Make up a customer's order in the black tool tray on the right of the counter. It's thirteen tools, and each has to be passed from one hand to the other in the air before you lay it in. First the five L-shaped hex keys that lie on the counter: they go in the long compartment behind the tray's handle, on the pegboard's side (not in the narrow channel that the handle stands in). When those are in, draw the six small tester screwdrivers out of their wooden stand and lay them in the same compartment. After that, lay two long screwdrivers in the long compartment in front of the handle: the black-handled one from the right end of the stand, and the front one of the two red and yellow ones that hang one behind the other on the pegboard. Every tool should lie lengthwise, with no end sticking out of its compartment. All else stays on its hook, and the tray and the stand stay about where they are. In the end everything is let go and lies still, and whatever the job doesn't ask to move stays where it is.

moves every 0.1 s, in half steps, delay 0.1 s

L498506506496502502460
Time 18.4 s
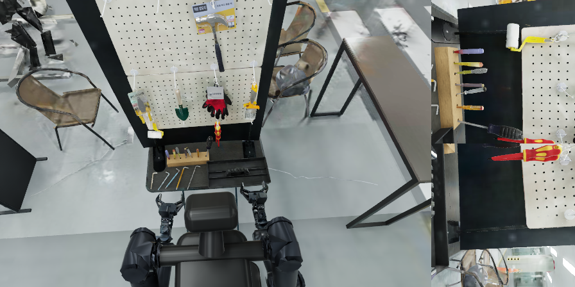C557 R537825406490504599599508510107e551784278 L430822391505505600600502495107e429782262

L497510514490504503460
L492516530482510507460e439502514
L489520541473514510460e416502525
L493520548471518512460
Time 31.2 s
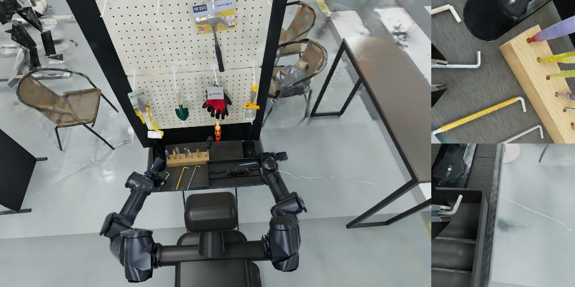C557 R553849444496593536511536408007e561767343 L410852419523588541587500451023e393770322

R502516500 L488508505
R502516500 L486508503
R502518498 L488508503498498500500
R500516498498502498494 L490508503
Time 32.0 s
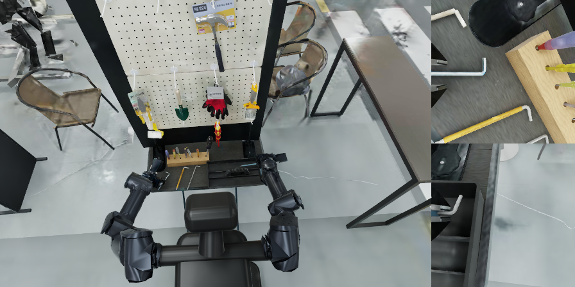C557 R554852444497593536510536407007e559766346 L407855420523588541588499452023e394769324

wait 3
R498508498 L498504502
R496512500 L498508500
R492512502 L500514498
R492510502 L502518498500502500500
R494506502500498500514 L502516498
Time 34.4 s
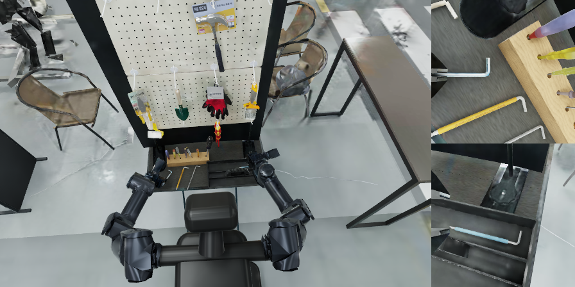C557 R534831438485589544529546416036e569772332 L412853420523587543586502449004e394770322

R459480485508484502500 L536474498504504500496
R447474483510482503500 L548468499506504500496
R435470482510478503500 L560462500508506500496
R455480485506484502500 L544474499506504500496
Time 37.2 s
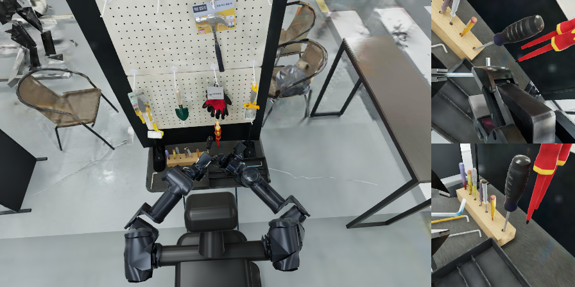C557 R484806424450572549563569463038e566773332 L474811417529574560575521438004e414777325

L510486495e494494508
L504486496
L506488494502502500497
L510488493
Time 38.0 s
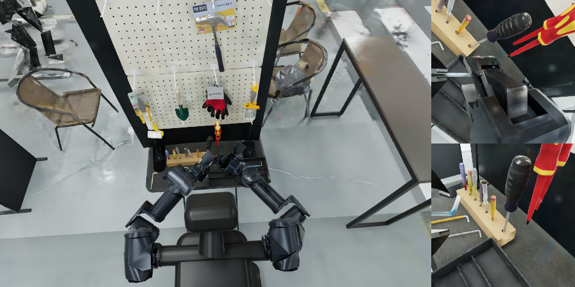C557 R484806424450572549563569464038e566773332 L477806415529574561575522437004e415777326

hold
R500500500500500500462
R500500500500500500462
R500500500500500500475
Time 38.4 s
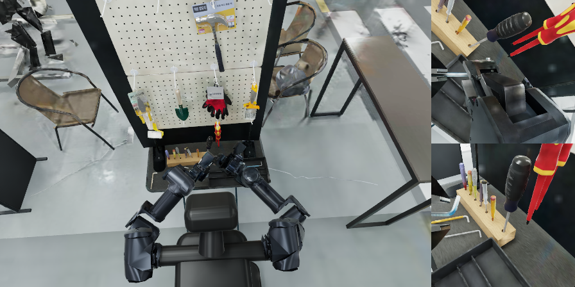C557 R484806424450572549563569464006e566773332 L477806415529574561575522437004e415777326

R500500500500500500495
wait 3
L500500500500500500521
L500498500500500500521
R511498511498506500497 L498490496500500500516
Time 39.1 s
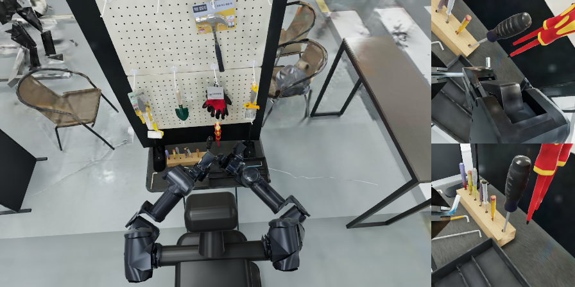C557 R484806424450572549563569464005e566773333 L477806415529574561575522437019e415777326

R521496519496510500496 L496480494
R542506527492516498497 L486488499498496500500
R560518532488522497497 L478500503496492498500
R553518525490518497496 L480502503496492498500
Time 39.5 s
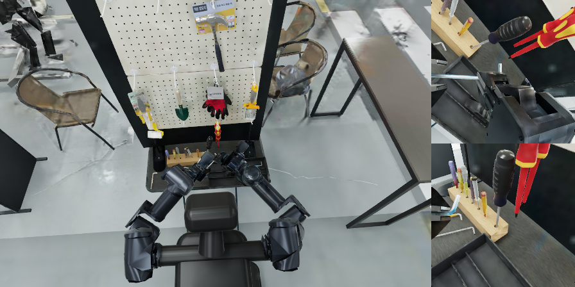C557 R491807429455574550559566454005e566773333 L475804414528574560576520439023e414777326

R553524519490518497496 L474520504494492500500e482496501
R561534516488522497496 L467534510494490500500e476494499
R571542516488524495496 L451540519494486500500
R546530507492514498496 L473526510496492500500
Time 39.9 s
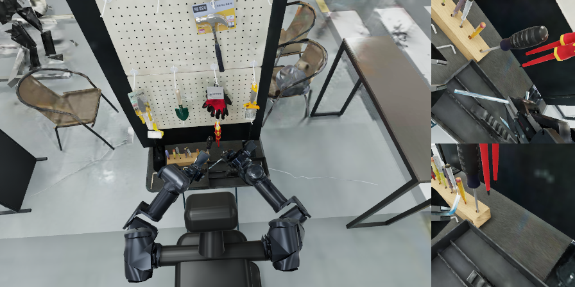C557 R502812433464578550553562442005e567773332 L469810416525577559581517443023e412777326

R546530507492514498497 L473530508496492500500
R557536512488518495496 L465538512494490498500
R569544512486522495497 L453550513492488498500e478496497
R546526509492514498496 L469530510496492500500e480492503
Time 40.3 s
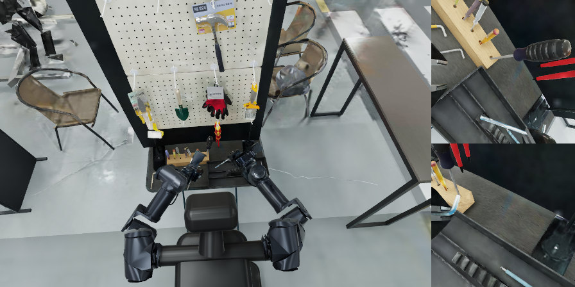C557 R510817435470582549548558434005e567773332 L465816417524578557584513447023e411777324

R546526509492514498497 L467528510496492502500
R557536512490520497497 L467534516494490500500
R569540514488524497496 L455546515492488500500
R542524509492514498496 L471528510496492500500
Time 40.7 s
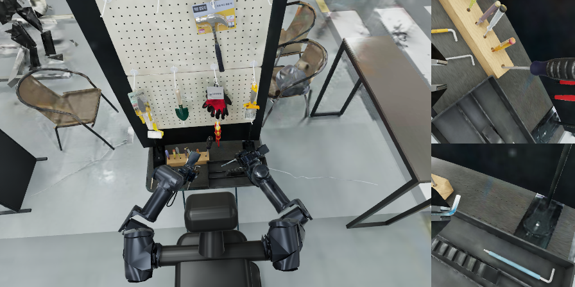C557 R520823437477585548540553425005e567773332 L459823419521581555587510452023e409776324

R542522509492514498497 L469530510496492500500
R555530513490518497497 L463538512494490498500e486492505
R567538514488522497497 L455546513492486500500e486490507
R541522511492514498496 L467526512496492502500
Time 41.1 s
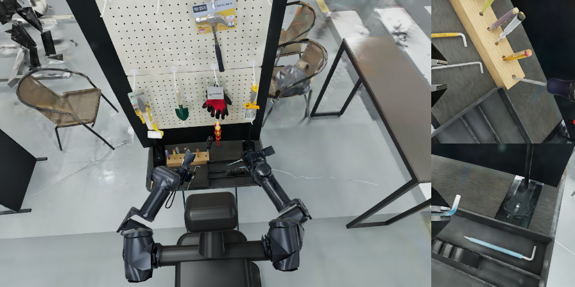C557 R532830440485588544530547417005e566772334 L451832421518583553591507458023e407775325

R539522510492514498497 L473526510496494500500
R553532513490520497496 L465536514494490498500
R567538514488522497497 L455546515492488500500
R541520511494514498497 L471526512498492500500
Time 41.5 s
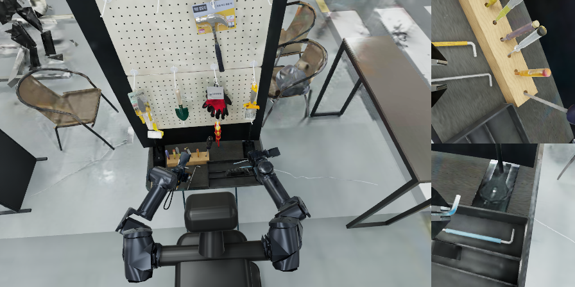C557 R540835441490591540522541412005e565771337 L446838422517585550593504462023e407775326

R535528510494512498497 L471528512498492500500
R535544510494514498497 L463540514494488500500
R541548511492514498497 L459544514492488500500
R522526505494508500497 L479520513496494500500
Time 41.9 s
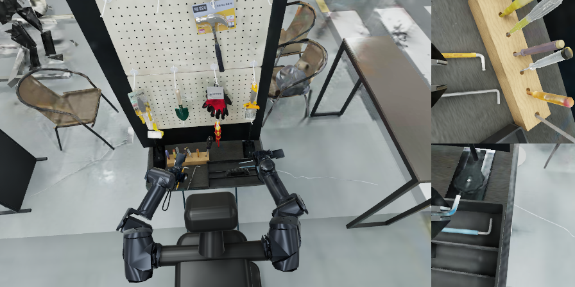C557 R548842444495593537514538408005e563769341 L440845424514587548595502469023e407774327

R508522504 L481516509498496502500
R502532504 L485518509500496500500
R504534498 L484520507498496500500
R504526500 L486516505
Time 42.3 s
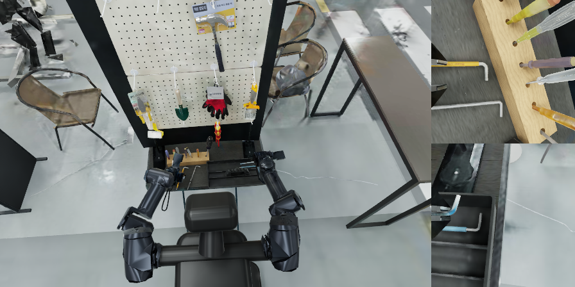C557 R550848445496593536512536408005e560767345 L437850425513588546596500472023e408773329

R502522500 L488510507500496500500
R502518500 L490510505
R502516500 L492510507
R502514500 L490508507500498502500
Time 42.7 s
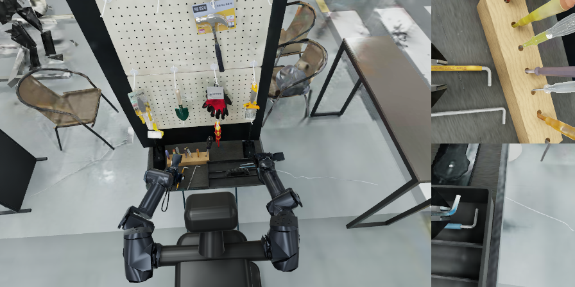C557 R550852445496593536512536408005e557765347 L435853426513588546596500474023e409773330

R502516498 L490508505e495490512
R502514498 L492506505e493490512
R502508498 L490502505
L494500504
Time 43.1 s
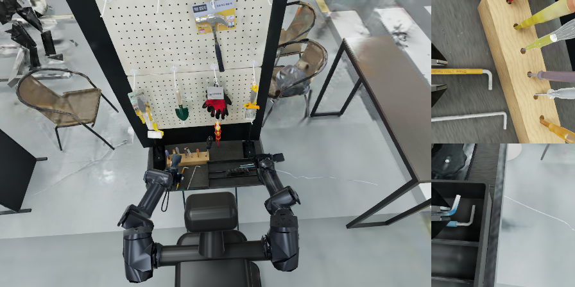C557 R550855445496593536511536407005e555763349 L434854426512588545597500474023e408772331

L496498504
L496498504
L496498504
L496500504
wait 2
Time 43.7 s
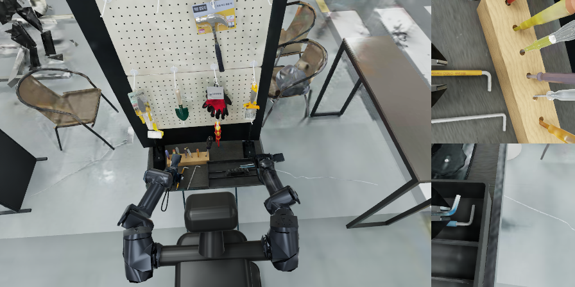C557 R550855445496593536511536407005e555763350 L434854427512588546597500474023e408772332

hold
hold
R500500500500502500514 L498504500498498500500
R500500500500502500513 L498508500
R500500500500500500510 L502512500
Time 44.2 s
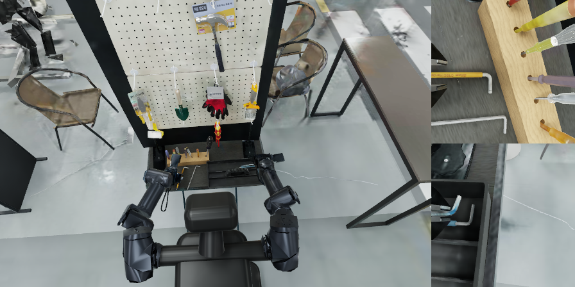C557 R551855445497593536511536407010e555763350 L433855427511588545597500475023e409771332

L502518500
R500484496 L502516498
R502468494 L502512498
R497452490502498500500 L502506500500500500494
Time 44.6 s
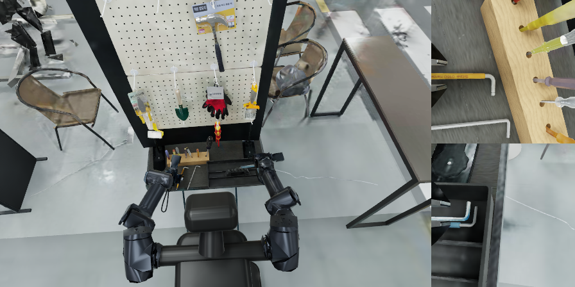C557 R550852445497593536511536407016e557764348 L433858427511589545597500475023e410771332

R489442483502496500500 L504504500500500500494
R487448485504494500500 L504502500
R473460482506488502500e534514466 L504502500500500498481
R457464479508482502500 L502502500500500498482
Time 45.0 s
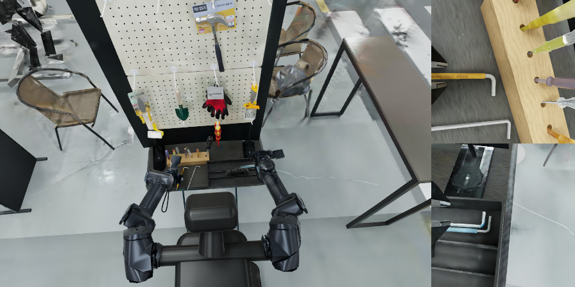C557 R547841443494593537515538409016e563769340 L433858427511588545597500475014e410771333

R447466477510480501500 L502500498500500500491
R443470476510480501522 L502500498500500500494
R439472476510478503522 L502502498500500500494e492494504
R439472478510478503514 L502502498500500500494e490494503
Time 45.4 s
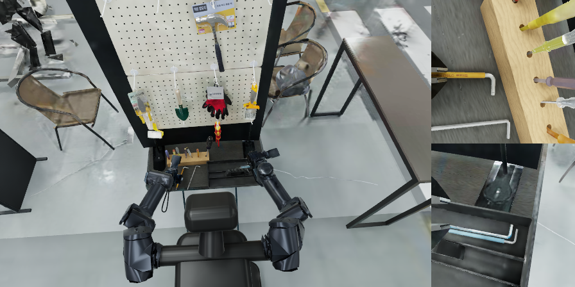C557 R534832439486589544528546416035e568772334 L434858427512588545597499476007e410771333

R461482486506486502500 L494500500
R459482485508484502500 L500494500
R449474483510480503500 L504488498500502500494
R437470478510478503500 L508482500
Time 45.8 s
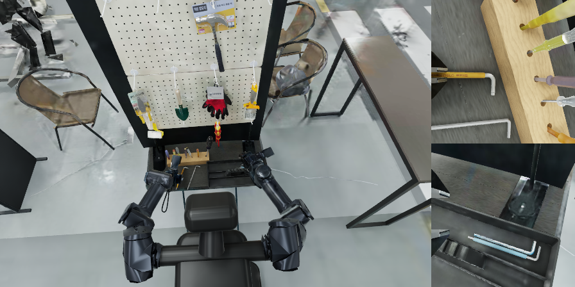C557 R525828436480586546536551422038e569773332 L433858427511588545597501475007e409771333

R459480485508486500500 L504488498
R459480485508486500500 L518476497504506500494
R447474483510480503500 L530460494508510500494
R437468480510478503500 L540452494510512501494
